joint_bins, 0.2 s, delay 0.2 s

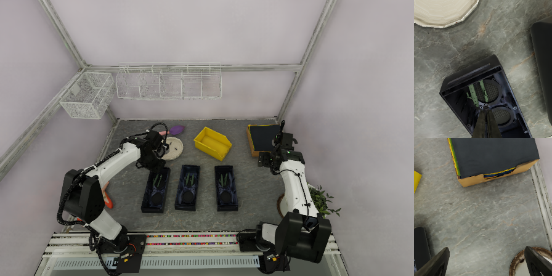R joints -12 72 62 -50 1 0, 304 -372 164, 47 -12 -88, -22 -98 1, 91. L joints -22 96 75 -62 2 5, 304 175 107, 11 -7 -99, -46 -89 2, 3. Camera -121 -68 877, 63 0 -78, -1 -100 -1

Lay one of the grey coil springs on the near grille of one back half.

128 128 128 128 128 128 255 109 107 107 124 121 89 0
